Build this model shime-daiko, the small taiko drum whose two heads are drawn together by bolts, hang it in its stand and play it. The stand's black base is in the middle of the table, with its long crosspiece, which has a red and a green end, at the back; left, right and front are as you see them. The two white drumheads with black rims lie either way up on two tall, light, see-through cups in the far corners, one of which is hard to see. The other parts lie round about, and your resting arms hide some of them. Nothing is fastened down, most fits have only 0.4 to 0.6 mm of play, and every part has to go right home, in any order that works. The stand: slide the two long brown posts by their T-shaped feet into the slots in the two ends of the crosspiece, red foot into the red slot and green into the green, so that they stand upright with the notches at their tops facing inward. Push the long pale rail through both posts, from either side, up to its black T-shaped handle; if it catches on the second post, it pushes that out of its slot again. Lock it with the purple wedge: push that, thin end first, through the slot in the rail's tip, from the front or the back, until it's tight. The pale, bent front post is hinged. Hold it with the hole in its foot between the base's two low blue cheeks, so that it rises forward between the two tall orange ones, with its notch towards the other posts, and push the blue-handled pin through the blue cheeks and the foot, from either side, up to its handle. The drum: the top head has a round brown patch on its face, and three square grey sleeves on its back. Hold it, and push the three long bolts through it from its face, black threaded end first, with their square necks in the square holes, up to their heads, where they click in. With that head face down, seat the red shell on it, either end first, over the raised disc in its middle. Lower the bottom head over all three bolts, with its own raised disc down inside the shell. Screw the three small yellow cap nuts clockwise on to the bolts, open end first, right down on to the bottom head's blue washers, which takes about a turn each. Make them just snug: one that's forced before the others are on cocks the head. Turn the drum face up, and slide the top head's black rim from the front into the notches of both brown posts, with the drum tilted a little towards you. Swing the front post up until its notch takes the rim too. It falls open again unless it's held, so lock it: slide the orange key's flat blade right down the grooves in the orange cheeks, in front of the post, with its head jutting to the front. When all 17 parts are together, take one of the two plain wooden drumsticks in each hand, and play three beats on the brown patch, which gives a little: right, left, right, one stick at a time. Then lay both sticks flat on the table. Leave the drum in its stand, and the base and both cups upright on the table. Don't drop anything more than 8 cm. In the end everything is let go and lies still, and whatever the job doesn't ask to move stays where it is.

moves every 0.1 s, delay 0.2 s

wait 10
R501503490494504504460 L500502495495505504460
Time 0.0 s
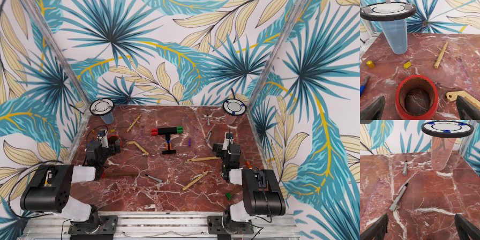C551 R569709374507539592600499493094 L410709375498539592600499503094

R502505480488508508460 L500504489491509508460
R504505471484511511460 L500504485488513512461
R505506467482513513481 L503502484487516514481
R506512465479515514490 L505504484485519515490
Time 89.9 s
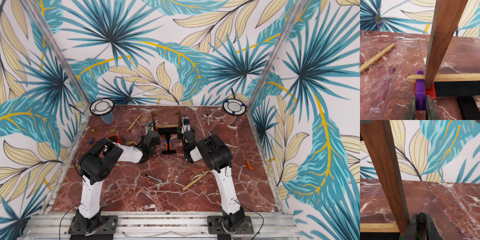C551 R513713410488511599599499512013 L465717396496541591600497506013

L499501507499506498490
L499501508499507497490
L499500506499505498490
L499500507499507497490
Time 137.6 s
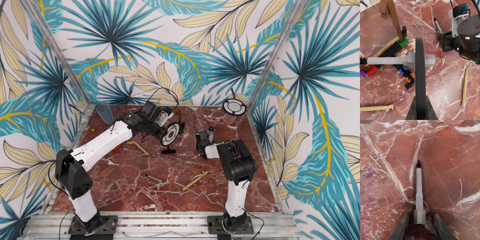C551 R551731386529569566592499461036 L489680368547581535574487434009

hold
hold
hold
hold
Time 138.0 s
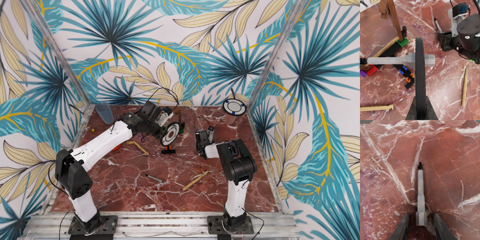C551 R551731387529569566592499461036 L489680368547581535574487434009

R500500499500500500463
R500500499500500500463
R500500499500500500485
R500500499500500500486
R500500499500500500486
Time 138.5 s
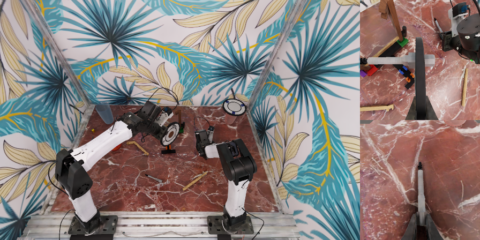C551 R551731387529569566592499461014 L489680368547581535574487434009

R500500499500500499486
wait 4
R501485499 L506501494501504496491
R501470499 L512500489502507491491
R501461499 L514502486502509489491
R503452492500496503490 L516504484502510488491
R505452483499492507490 L520505484503511487491
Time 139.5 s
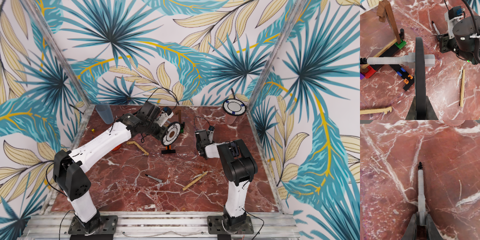C551 R551729386529570565592498461014 L490679367551578535571484432009

R505459474496489509490 L521506484503512487491
R506467466493487510490 L523505483503512487491
R502474463491484510490 L524502483504513486491
R499478463490483510490 L523501483504513486491
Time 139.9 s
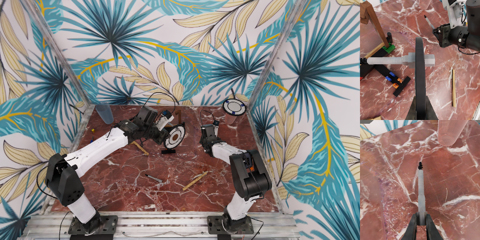C551 R553713384521569569594505466014 L494680362562571532564477427009

R498476462490483511490 L522501482505513485491
R496476461490482511490 L523500481505513485491
R495476461491482511490 L522500481505513485491
R493473460492482512490 L518499486504510489491
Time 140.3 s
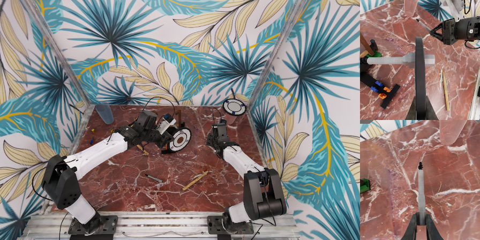C551 R556703375506574567596513477014 L499680358573562528554472420009

R491470460492481513490 L512499491503507492491
R489467463493482513490 L508499494502504495491
R483468460494481513490 L505502494501503497491
R477472456493480513490 L503505494500503498491
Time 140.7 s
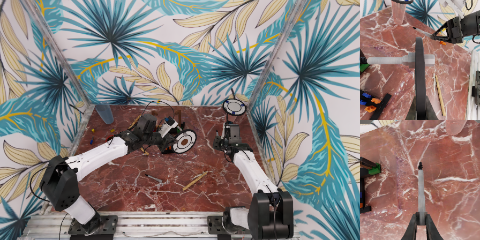C551 R558696365491578562597521488014 L503679356580554524545471416009

R476477455493481513490 L503507493499503499491
R470482454493481514490 L503507494
R465486454493482515490 L502504496
R462489455493482515490 L501502499
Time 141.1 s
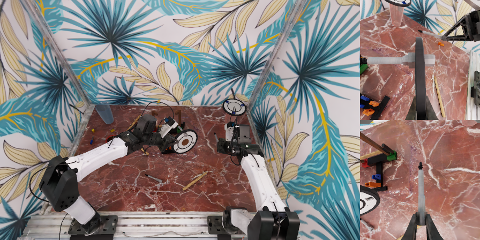C551 R555688355475579556596530500014 L503679355582553523543470415009

R461492456494483515490
R462495459494484514490
R465498462494486513490
R470501466493488511490 L499502501
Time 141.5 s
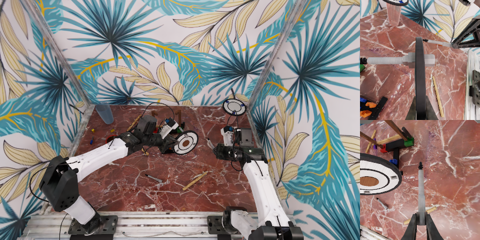C551 R547684345460578549591539512014 L504679354583552522542470414009

R476501472493490510490 L499502501
R481502483495493508490 L499502501
R484503491496495507490
R485503496496496506490
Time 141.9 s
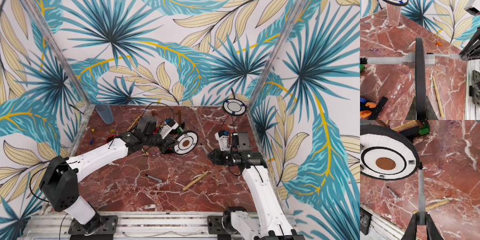C551 R540684338451576542587545519014 L504679354583552522542470414009

R487502499497497506490
R488501501497498506490
R488500502498498505490
R488500503499498505490
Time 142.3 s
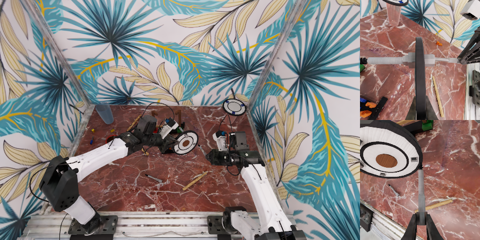C551 R538686338449577539586547520014 L504679354583552522542470414009

R489499502499498505490
R491498500499499505490
R492498498499499505490
R493498496499499504490
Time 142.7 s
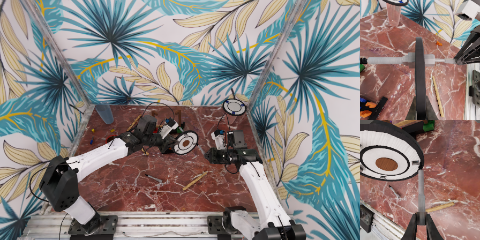C551 R537686340449576539586547520014 L504679354583552522542470414009

R493498495498498504490
R493499495498498504490
R494499495498498504490
R495499495498499503490
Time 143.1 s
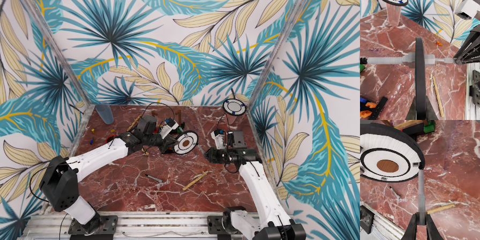C551 R536686341448576540585548520014 L504679354583552522542470414009

R497500496
R498501497
R500501498
R500501498
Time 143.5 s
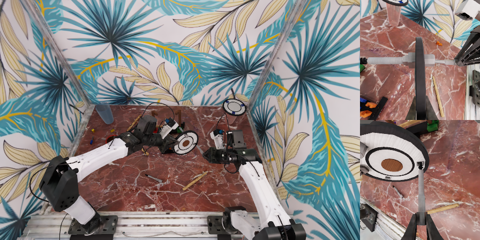C551 R535686340446575538584551521014 L504679354583552522542470414009

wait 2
R499502498
R498503497499500498490
R499502498
hold
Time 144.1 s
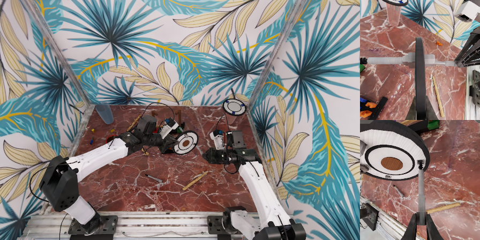C551 R534686339445575537583551520014 L504679354583552522542470414009

R503501502
R503500502
R503500502
R504500502
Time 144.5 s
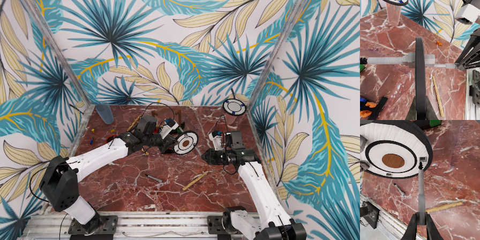C551 R533686338444575536583552521014 L504680354582552522542470414009

R503500502
R502499502
R501499501
hold
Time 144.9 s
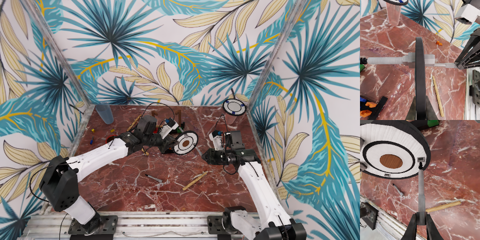C551 R534687339446576536584550520014 L504680354582552522542470414009

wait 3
L501499497499501499491
L503498495498503498491
L503497494498504498491
L504496491498505497491
L505495489497506496491
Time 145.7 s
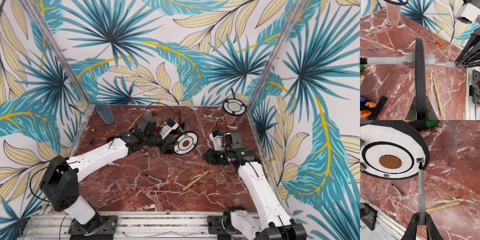C551 R534687339447576537584550520014 L504680354583552521542470414009

L505494489498506496491
L504495492498505496491
L503495494499504497491
L502496495499503498491
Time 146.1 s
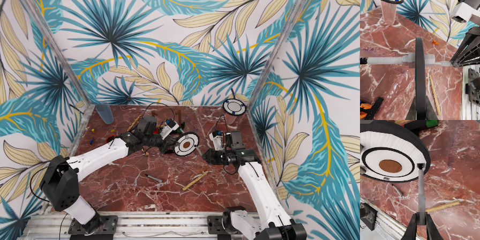C551 R534687339447576537584550520014 L505680352584551518538467414009

L502496495499503498491
L502496495499503498491
L502496496499502498491
R500499501 L502497496499502498491
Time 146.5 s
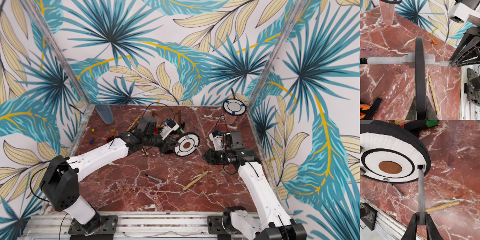C551 R534687339447576536584550520014 L505679352584551517537467413009

R500499502 L501497498
R500499502 L500498500
R500499502 L500499501
R500499502 L499499502
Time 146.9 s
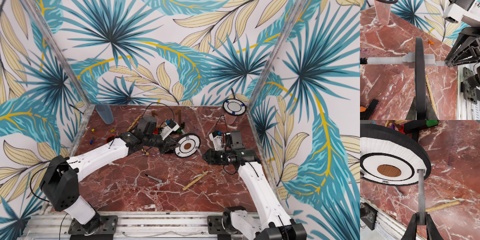C551 R534687338447576536584550520014 L505679350586550514534465413009

L499499502
L499499502
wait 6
R497501504
R495503509499500501490
R494505513
R493505515498500501490
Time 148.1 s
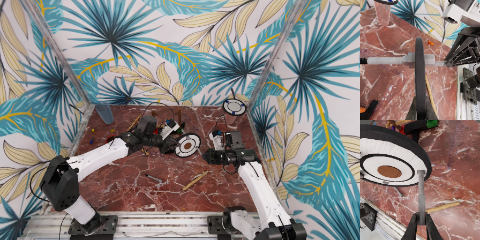C551 R534687339446576537584550520014 L506679350586549514534465413009

R493505515
R493505515
R494505513
R495504511500499501490
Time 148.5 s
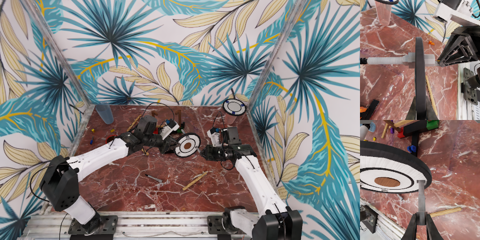C551 R532688344446576535584551519014 L505679351586549515535465413009

R496504509
R496504509501498501490
R495504509
R495504508
